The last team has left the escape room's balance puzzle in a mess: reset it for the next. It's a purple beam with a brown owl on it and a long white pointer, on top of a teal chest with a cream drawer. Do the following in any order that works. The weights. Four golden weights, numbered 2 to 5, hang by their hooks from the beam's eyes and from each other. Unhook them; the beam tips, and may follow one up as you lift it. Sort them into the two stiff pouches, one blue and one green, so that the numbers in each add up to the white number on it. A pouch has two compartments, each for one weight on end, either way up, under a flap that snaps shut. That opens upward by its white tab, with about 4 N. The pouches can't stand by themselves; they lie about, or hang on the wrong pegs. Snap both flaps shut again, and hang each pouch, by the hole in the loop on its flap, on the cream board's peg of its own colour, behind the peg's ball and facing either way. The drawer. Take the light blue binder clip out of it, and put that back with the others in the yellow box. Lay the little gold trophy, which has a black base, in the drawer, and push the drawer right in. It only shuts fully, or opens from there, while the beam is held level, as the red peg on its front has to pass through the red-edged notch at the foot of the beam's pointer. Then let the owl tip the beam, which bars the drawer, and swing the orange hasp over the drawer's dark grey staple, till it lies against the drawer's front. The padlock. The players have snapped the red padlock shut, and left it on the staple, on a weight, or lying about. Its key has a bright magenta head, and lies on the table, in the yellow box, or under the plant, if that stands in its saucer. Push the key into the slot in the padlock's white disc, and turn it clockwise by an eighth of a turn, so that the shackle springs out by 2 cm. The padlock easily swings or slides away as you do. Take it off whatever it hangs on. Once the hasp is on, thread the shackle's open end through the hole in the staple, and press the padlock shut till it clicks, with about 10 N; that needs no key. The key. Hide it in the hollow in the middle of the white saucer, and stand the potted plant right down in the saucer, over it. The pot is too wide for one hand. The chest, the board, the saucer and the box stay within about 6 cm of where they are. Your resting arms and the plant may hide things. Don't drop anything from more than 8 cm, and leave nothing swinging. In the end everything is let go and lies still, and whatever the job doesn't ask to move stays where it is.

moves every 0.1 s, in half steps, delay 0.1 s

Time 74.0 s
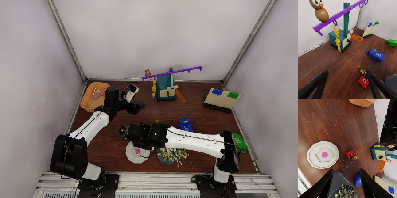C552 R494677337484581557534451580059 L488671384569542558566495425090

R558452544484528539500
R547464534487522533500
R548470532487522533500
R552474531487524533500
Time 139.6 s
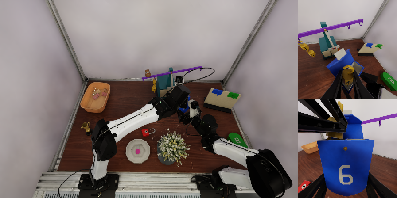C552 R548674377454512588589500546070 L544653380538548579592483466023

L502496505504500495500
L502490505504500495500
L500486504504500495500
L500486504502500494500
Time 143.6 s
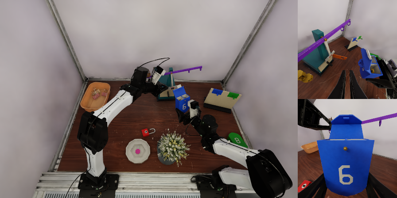C552 R548674377454513588589500546070 L527653395585536539550473418009

L552502462498508499500
L542494448
L535488445
L525478448
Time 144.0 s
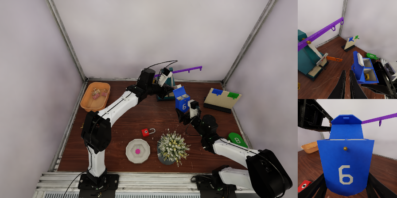C552 R548674377454513588589500546070 L535653390586536536547473416009

L527480442
L531492439
L530504441
L530516447
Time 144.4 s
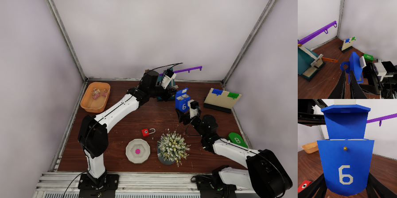C552 R548674377454512588589500546070 L538649382586535537547474416009

L529520454
L523516468
L516510483
L510518491
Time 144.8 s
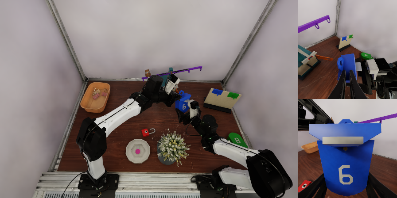C552 R548674377454512588589500546070 L542651376586537536547473416009

L513530490
L516542487
L519546484
L517544483
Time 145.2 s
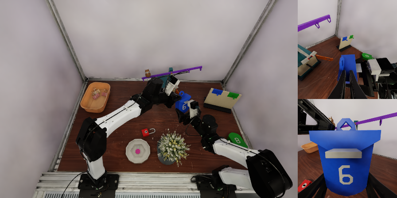C552 R548675377454513588589500546070 L542653376586534538548474416009

R501494503 L516540483494506504500
R499492502 L516538481493506506500
R499492502 L514540480491508507500
R499492502 L514540480491508507500
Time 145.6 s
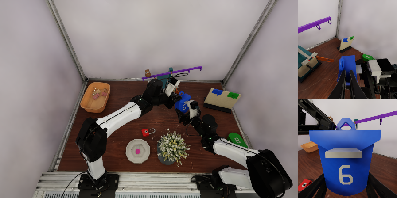C552 R548675377454514588589500546070 L543653377586532540549475416009

R499492502 L513540479491508507500
R499492502 L512540481491508507500
R497492501 L512540481491508507500
R499492502 L508522486491508507500
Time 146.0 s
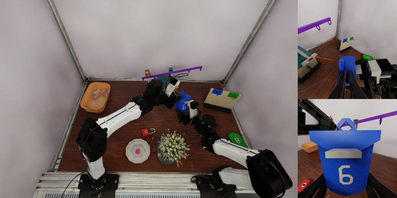C552 R548675377454514588589500546070 L543654376586532539548475416009

R497494501 L504498495491506505500
R500492500 L495478507491504505500
R500492500 L492462514494502504500
L491466516
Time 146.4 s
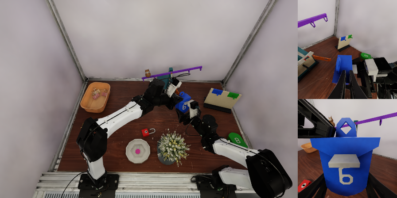C552 R548674377454513588589500546070 L544653374586535536546473416009

L490476520
R500510500 L489482522
R500510500 L489482523
R502510501 L489482523
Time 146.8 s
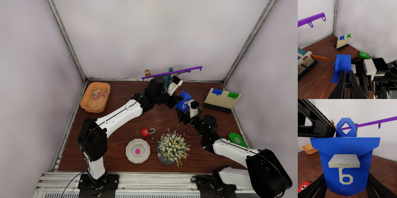C552 R548673377454510588589499547070 L544651373586537534545472416009

R502510501 L490482524
R502508501 L493480519505496498500
R500508500 L493480517506496496500
R500508500 L493480517506496496500
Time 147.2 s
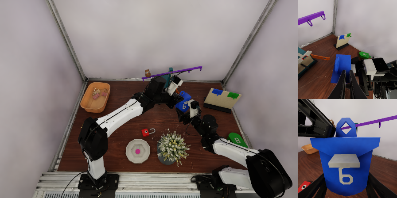C552 R548673377454511588589500547070 L544651374586538533545471416009

R501508498 L495482513506498496500
R503510499 L499482508506498496500
R503508499 L501486503505500498500
R501506498 L503488503
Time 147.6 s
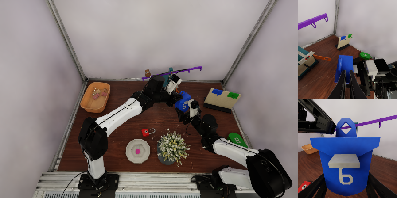C552 R548674377454512588589500546070 L543651375586538534546471416009

R501504498 L503488503
L502492501
hold
hold
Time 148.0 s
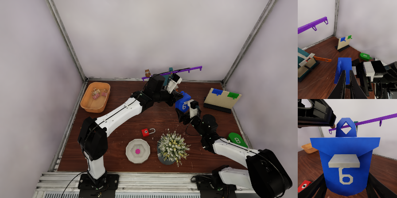C552 R548674377454513588589500546070 L544649376586536535546472416009

hold
hold
L500504500
hold
L500504500
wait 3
R526516506500510500490 L485500494
R553528513497520501490 L470498488
R551530512497518501490 L470498488
R563536514497524501490 L461482484
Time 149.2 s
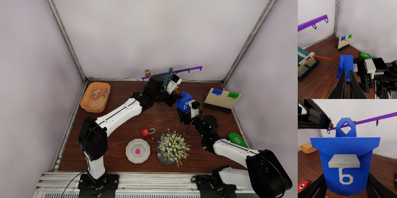C552 R553676378459513590591500541070 L542652376585538535547472416009

R566538518500526500490 L458466481
R574542519500530500490 L456466476
R584544521499534502490 L466472478
R584538521501534503490 L480484481
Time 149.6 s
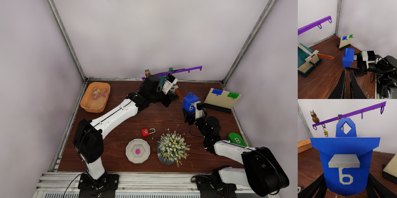C552 R562681380469515594595500531070 L538649375586537537547473416009

R582532520503532503490 L487492484
R583532518504532501490 L489496485
R583534518504532501490 L488496487
R580532515504532501490 L488496487
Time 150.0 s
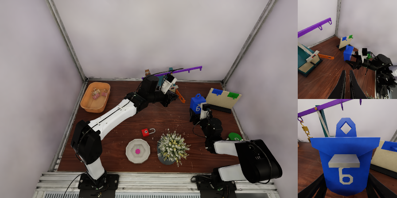C552 R577689384487516598599500513070 L537648374586536536547473416009

R582532515504534501490 L489494489
R583530514506534502490 L492490493
R583530514506534502490 L498492495
R585530514504534501490
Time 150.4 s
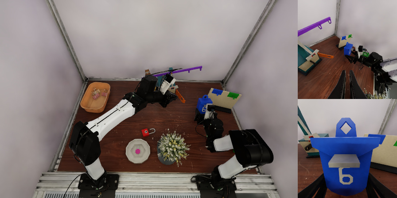C552 R588695386502518598600500498070 L536647373586536535546473416009

R584524516506534500490
R579518518508532501490
R556506516509524499490
R545502518509518499490
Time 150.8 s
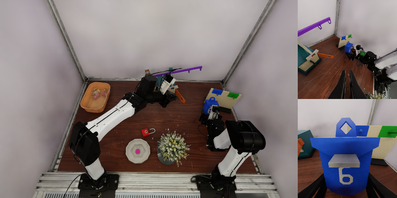C552 R600701388517519597598500483070 L536647373586536535546472416009

R537502521509514499490
R537510526506514500490
R535516520504512501490
R523510511502510501490
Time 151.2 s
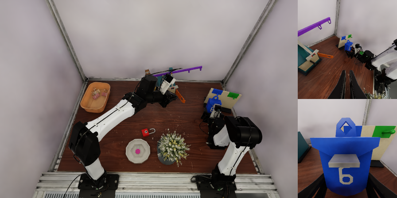C552 R605702392524517596597500476070 L536647373586536535546472416009

R517508511502506501490
R512508513
R513512516
R511516515
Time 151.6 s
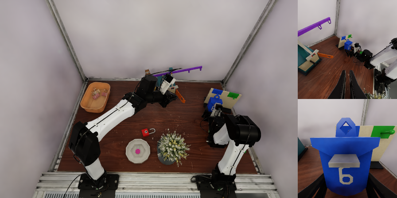C552 R607702395525516595597500474070 L536647373586536535546472416009

R509518514
R507516514
R506516511
R504514506
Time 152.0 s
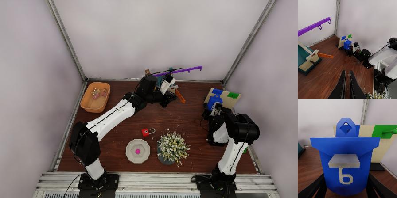C552 R608703397526515595596500474070 L536647373586536535546472416009

R504514501
R502514501
R502514501
R502514501
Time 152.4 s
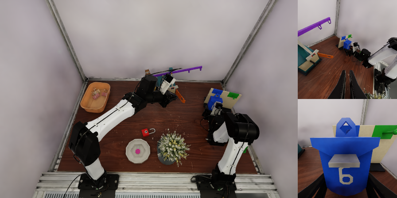C552 R608703397526515595596500473070 L536647373586536535546472416009

R502512501
hold
hold
R500494500
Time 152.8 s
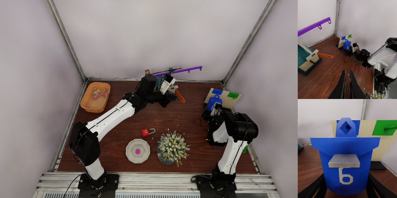C552 R609705397526517595596500473070 L536647373586536535546472416009

R500496500
hold
hold
hold
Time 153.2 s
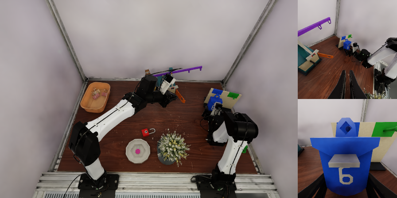C552 R609704397527516595596500473070 L535647373586536535546472416009

hold
R505502504
R509502510
R511504515
R508508518
R502514516
R500516517
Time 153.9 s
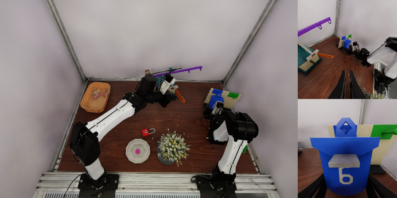C552 R611703399528514595596501472070 L535647373586536535546473416009

R500518517
R502520518
R504520517494500500490
R507522516494500500490
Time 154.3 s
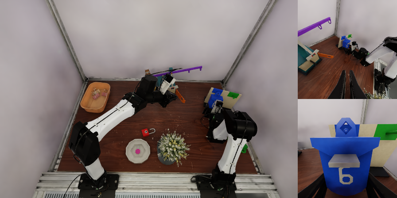C552 R611704402526513596596501473070 L535647373586536535546473416009

R509522516494502500490
R507520514
R504516506
R502516501494500500490
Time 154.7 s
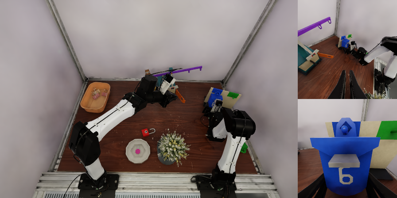C552 R611705405526513596596501473070 L536647373586537535546472416009

R503516499494500500490
R501514498494500500490
R501514498494500500490
R500512500
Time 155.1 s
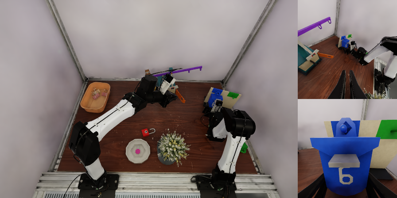C552 R612706405527514595596501473070 L536647373586537535546472416009

R498510499
R500508500
R500506500
R498506499
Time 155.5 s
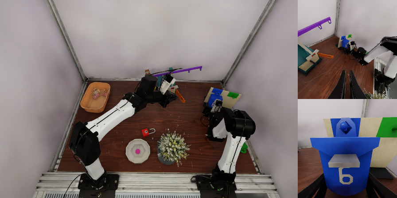C552 R612706405527515595596501473070 L536647373586536535546473416009

R500506500
R500504500
R500504500
R500504500
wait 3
R501502498499500502514
R501502498499500502507
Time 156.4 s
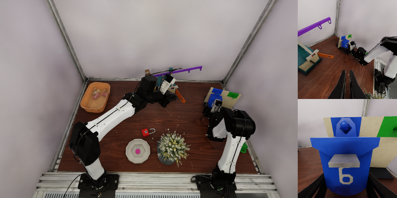C552 R612707405526515595596500473072 L536647373586536535546473416009

hold
R499506497
R499506497
R499506497
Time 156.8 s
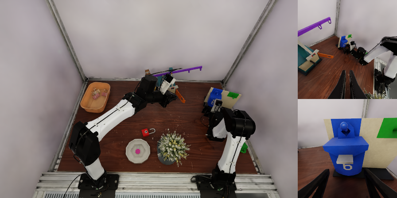C552 R612706405526515595596501473077 L536647373586536535546473416009

R499506497
R499506497497500501513
R499506497497500501513
R499506497497500501508
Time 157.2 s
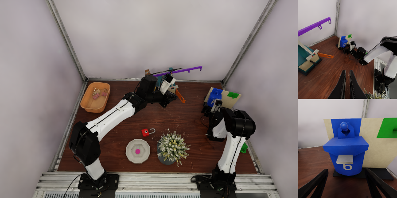C552 R612706405526515595596501473085 L536647373586536535546473416009

R499506497
R499506497
R499506497
R493496474
R486484449
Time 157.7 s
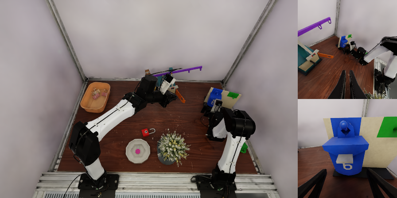C552 R612708404526516595596501473089 L536647373586536535546473416009

R487468435491500501500
R494446439489500500500
R503452460478498502500
R510482474462494502500
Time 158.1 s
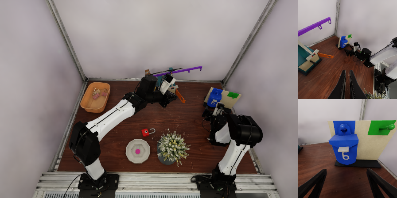C552 R610702395526520594596500473089 L536647373586536535546473416009

R514518480445492504500
R516534483436490505500
R511534483433488506500
R507534477433486506500
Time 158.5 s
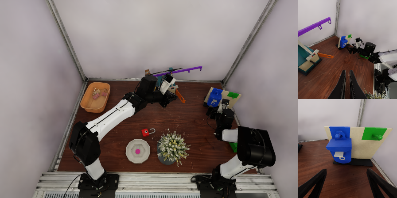C552 R614697392525537589596498474089 L536647373586536535546473416009

R507532473432486508500
R504528467435486506500
R504520467437486507500
R503514465439486508500
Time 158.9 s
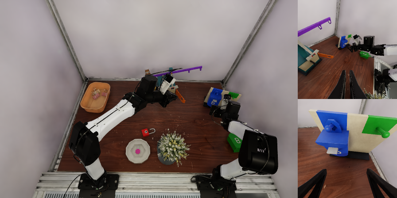C552 R617699391521562575597494478089 L536647373586536535546473416009

R505514461439486508500
R507524455436484509500
R506534442434484508500
R506534436436484509500
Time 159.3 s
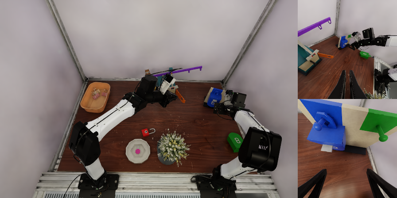C552 R621698388516582555598492484089 L536647373586536535546473416009

R505534427436484509500
R508532421438484510500
R511532414438486510500
R512530410439486508500
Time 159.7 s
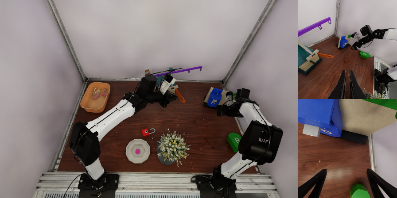C552 R624701380511593535599492490089 L536647373586536535546473416009

R515528409439484508500
R515526409439484508500
R517524408439484508500
R515520409439484508500
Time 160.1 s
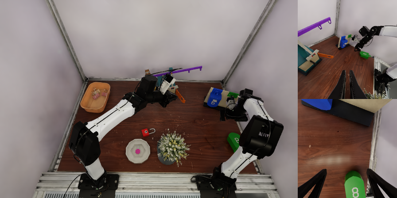C552 R627705370506599509600494496089 L536647373586536535546473416009

R509512428455486506500
R505508433457488506500
R506506436461488506500
R508506441461490506500
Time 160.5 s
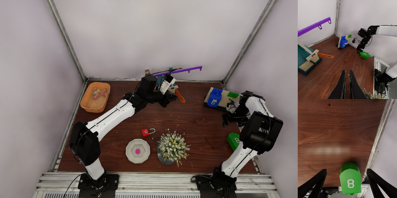C552 R630707362505599490600495500089 L536647373586536535546473416009

R505504448467490506500
R503502454470490505500
R503498460474492507500
R503498460474492507500
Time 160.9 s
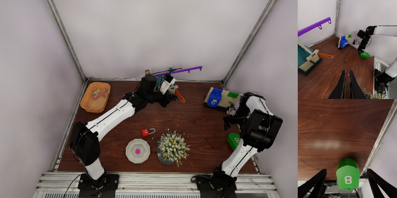C552 R632709357504598478600497503089 L536647373586536535546473416009

R505500461474492507500
R503498460474492507500
R501498460474492507500
R499496465478494506500
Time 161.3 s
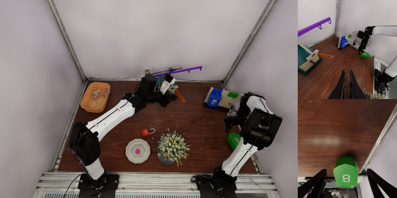C552 R633710354504595471600498505089 L536647373586536535546473416009

R497494471483494506500
R496494477485494505500
R496494479487494506500
R496494479487494506500
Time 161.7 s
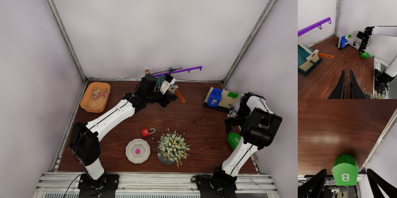C552 R634710353504595468600498505089 L536647373586536535546473416009

R495494481487494506500
R495494481489496506500
R495496485492498503500
R496498490
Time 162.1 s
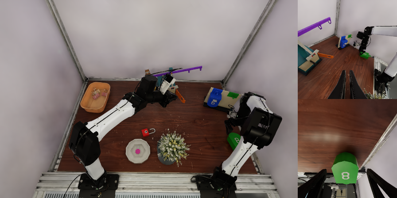C552 R633709351503593464600500507089 L536647373586536535546473416009

R498498495
hold
hold
hold
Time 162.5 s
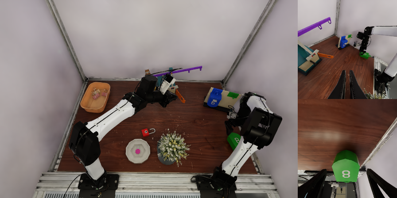C552 R633709350502593463600501507089 L536647373586536535546473416009

hold
R501514492
R500530483
R500542474498502499500
R502544473
R508542480
R509542482506500496500
